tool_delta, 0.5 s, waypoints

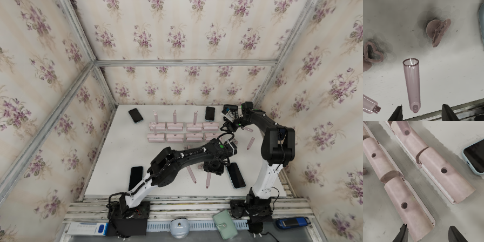R 277 763 578, -60 75 27, 57 17 80, 44. L 178 806 305, 7 100 -4, 95 -8 -30, 42. Camera 875, 1 77 63, 100 -1 0

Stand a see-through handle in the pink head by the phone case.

R445510459483456510499 L479493509509490496499
